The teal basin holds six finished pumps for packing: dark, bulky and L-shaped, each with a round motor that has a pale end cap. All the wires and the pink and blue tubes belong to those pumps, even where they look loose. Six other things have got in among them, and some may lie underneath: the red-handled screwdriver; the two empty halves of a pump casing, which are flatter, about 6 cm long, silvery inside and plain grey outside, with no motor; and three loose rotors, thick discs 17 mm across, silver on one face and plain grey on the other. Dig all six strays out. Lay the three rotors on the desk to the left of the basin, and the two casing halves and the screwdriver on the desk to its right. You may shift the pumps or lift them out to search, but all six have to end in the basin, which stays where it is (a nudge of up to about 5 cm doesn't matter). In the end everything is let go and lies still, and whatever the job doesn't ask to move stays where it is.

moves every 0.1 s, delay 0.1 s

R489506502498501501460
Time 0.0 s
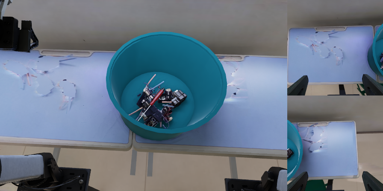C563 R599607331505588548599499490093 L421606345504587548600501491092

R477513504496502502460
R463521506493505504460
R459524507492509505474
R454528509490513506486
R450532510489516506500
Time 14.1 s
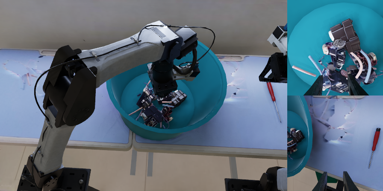C563 R581639333473594521596526510029 L510665339501600500523500403043

hold
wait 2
L499506498
L499512495
L498519493
L493522490
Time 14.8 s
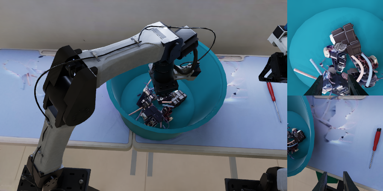C563 R580639333472594522596526510029 L512666340502600501523501403043

L493518492
L493516494
L494514494
L493515494
L493514494
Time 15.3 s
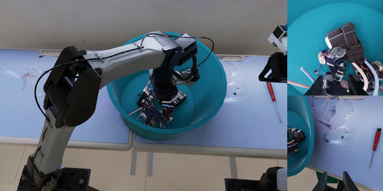C563 R580639333472594522596526510029 L512671339502600501523501403043

L494514495
L495514496
L494515495
L493515495498499503500
L492515494498499503500
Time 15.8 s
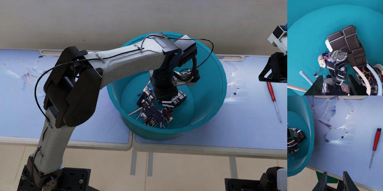C563 R580639333472594522596526510029 L512673339504600502523501403043

L492514494498499503500
L492512494498500503500
L493511494498500503500
L493511494498500503500
L494508495
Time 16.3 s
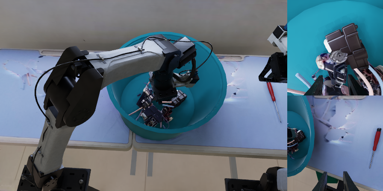C563 R580639333472594522596526510029 L511675338502600501523501403043

L496505497
L498503499
L499502500
hold
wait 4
L500500500500500500460
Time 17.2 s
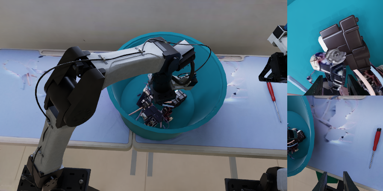C563 R580639333472594522596526510029 L510676337501600500523500403043

L500500501500500500460
L500500501500500500475
L500500501500500500475
L500500500500500500475
L500494502
L500487503
L503483512501510500490
L507479522502520498490
